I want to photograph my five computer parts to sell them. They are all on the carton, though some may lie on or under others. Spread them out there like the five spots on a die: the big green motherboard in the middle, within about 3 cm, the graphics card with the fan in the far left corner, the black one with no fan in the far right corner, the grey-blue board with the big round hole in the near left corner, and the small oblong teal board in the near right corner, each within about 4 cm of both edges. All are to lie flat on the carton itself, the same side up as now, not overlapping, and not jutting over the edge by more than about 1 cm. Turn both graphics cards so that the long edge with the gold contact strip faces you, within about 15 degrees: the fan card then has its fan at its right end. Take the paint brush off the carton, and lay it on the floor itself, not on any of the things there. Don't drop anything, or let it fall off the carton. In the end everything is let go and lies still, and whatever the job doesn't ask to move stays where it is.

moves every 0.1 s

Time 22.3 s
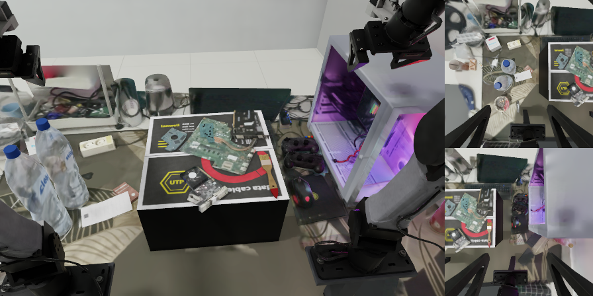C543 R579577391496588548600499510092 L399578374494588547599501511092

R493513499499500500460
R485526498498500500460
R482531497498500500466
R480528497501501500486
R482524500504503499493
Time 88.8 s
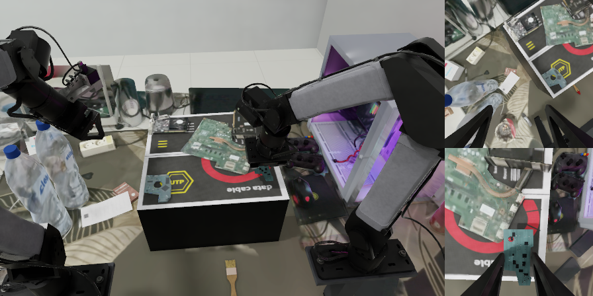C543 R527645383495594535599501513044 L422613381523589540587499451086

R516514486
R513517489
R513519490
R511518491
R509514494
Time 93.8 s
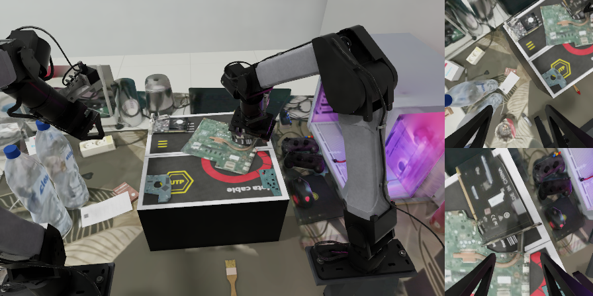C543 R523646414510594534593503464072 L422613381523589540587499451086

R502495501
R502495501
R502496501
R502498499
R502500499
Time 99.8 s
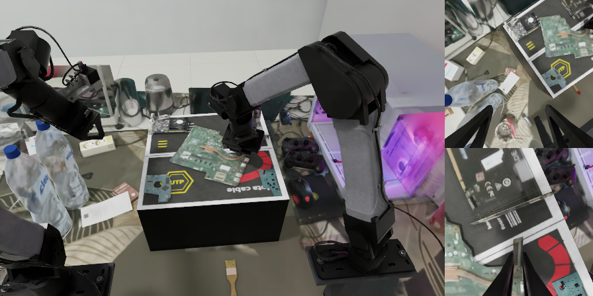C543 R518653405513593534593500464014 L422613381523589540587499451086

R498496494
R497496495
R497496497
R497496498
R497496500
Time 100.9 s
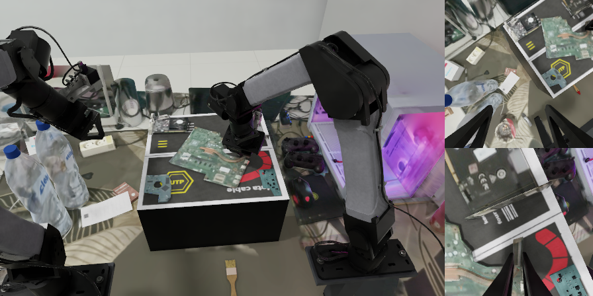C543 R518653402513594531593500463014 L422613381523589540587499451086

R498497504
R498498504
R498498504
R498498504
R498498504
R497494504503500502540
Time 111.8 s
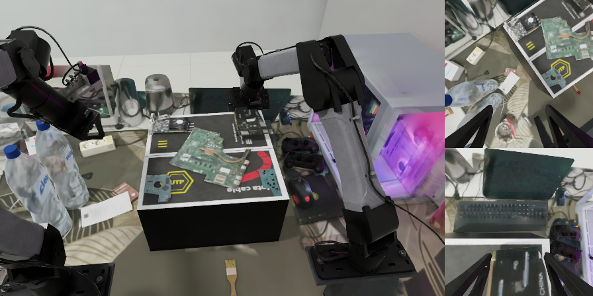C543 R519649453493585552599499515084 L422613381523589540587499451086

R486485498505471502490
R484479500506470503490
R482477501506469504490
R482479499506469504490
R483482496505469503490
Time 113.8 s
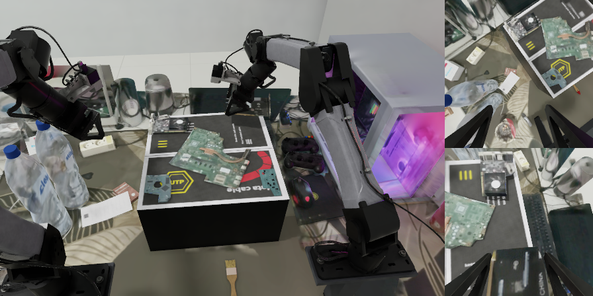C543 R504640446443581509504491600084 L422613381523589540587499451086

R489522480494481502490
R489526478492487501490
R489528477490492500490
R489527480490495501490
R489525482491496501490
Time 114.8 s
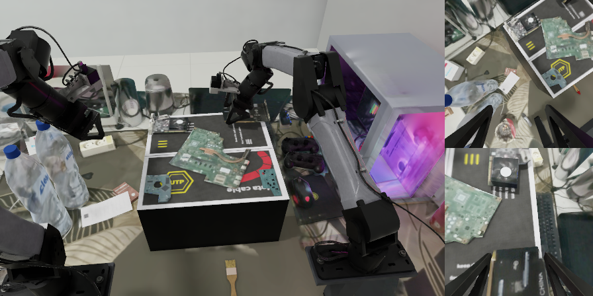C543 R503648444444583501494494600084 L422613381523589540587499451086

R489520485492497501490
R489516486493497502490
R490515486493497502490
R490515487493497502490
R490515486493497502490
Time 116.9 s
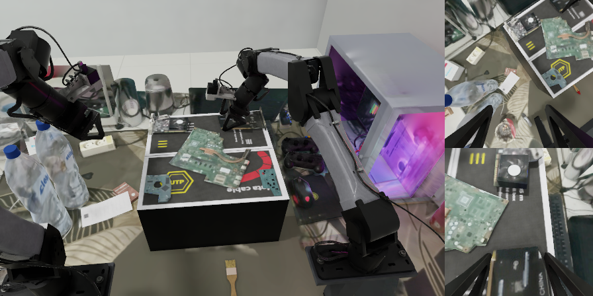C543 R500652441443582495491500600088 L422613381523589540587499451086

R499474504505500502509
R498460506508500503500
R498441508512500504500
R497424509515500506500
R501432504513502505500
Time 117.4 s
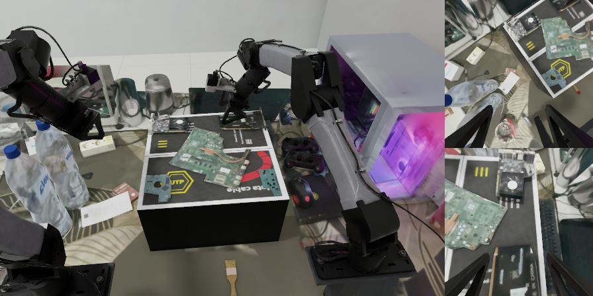C543 R500642442440580500491493599091 L422613381523589540587499451086

R506449498509504503500
R511471491504506501500
R513482491503509500500
R519481489503513499500
R524473490505517498500
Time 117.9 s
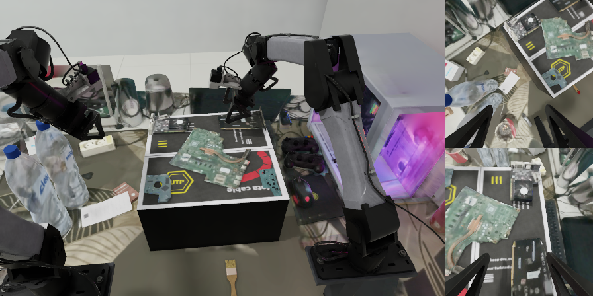C543 R504637433441581500495496600091 L422613381523589540587500451086

R530465490507521498500
R534463491507523498500
R532468494507522498500
R533472494506523497500
R534476490504523497500
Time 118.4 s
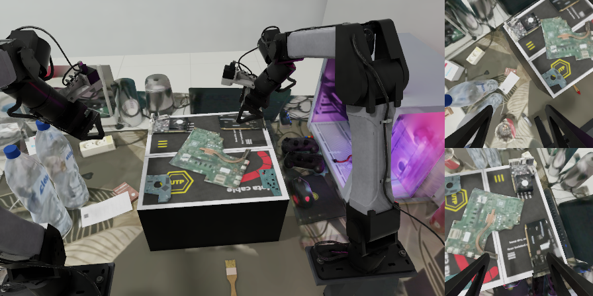C543 R514629422445583511515497599091 L422613381523589540587500451086

R534478488503523497500
R535476488503524497500
R536476487503524497500
R535478486503523497500
R537479484503524497500
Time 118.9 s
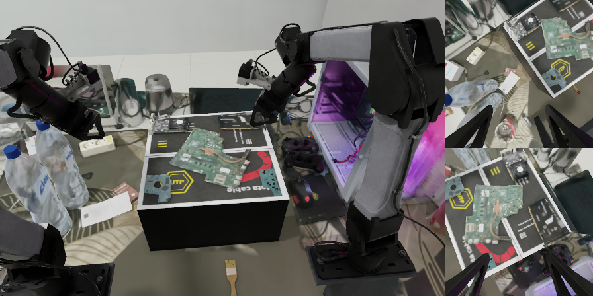C543 R525624412451585520536499593091 L422613381523589540587500451086

R538480483502524497500
R537481483502523497500
R538482481501524497500
R538485478499524497500
R537488477498522497500
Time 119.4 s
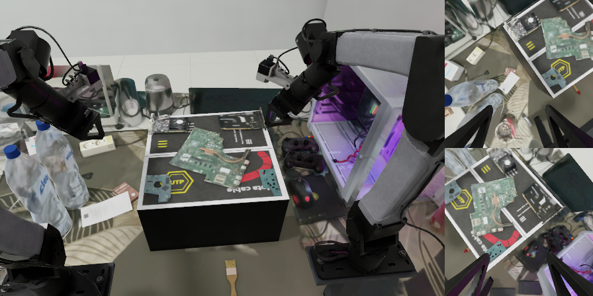C543 R536617403457586529556500583091 L422613381523589540587500451086

R530491484498518497500
R526493486498516496500
R524495487499515496500
R524495487499514497500
R523494489500513497500
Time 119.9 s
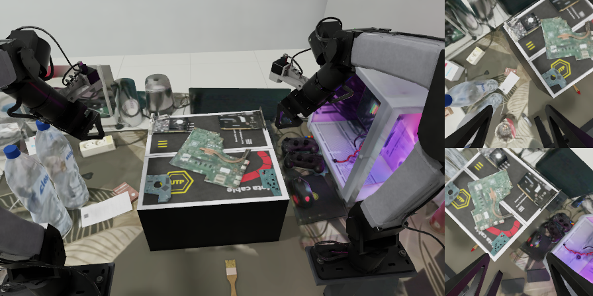C543 R542615397462587531566502575091 L422613381523589540587500451086

R520494492501512497500
R518496492501511497500
R518497492501510497500
R518496494501510497500
R518496494501510497500
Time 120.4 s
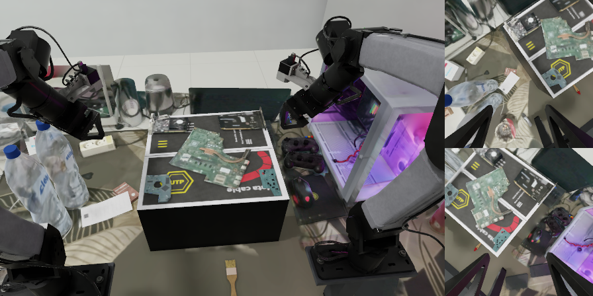C543 R545614395464588532571503571091 L422613381523589540587500451086

R515497496501509497500
R513498497502508497500
R512499499502507497500
R511499499502506497500
R511498500503506497500
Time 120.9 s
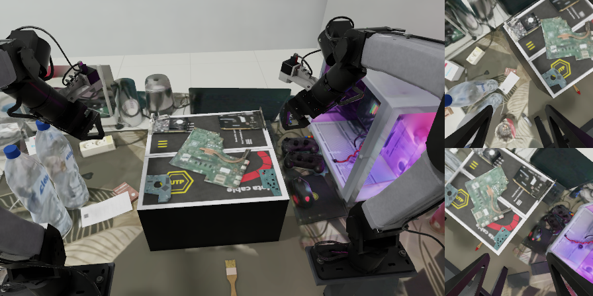C543 R546614393465588532572504569091 L422613381523589540587500451086

R511498501503506497500
R509497501502505497500
R506498503502503498500
R503499502
R501499502
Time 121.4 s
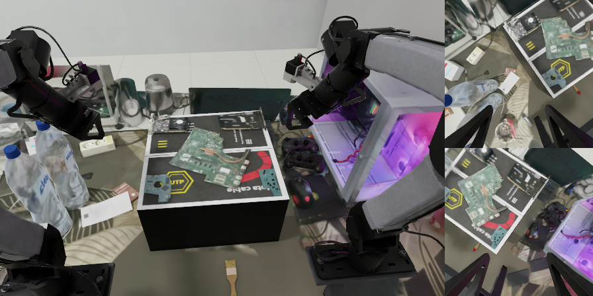C543 R549613393469588535576501565091 L422613381523589540587500451086

hold
hold
hold
hold
hold
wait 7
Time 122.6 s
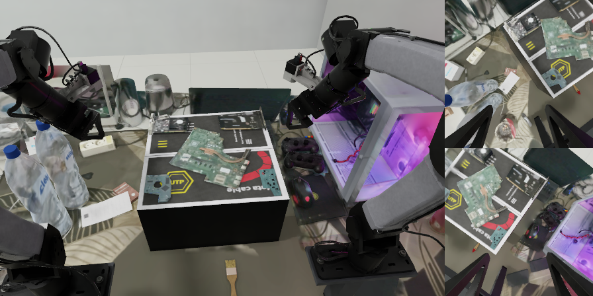C543 R549613394469588536576500565091 L422613381523589540587500451086

hold
hold
hold
hold
hold
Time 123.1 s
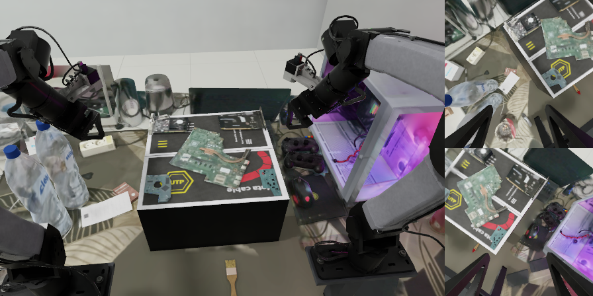C543 R549613394469588536576500565091 L422613381523589540587500451086

hold
hold
hold
hold
hold
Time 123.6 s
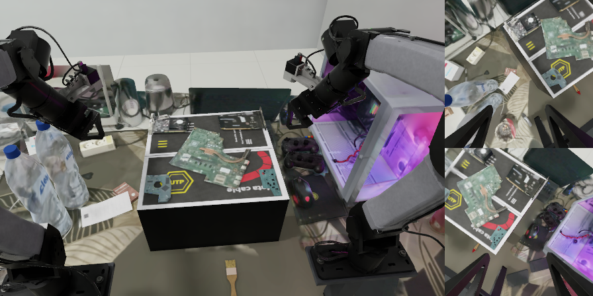C543 R549613394469588536576500565091 L422613381523589540587500451086

done
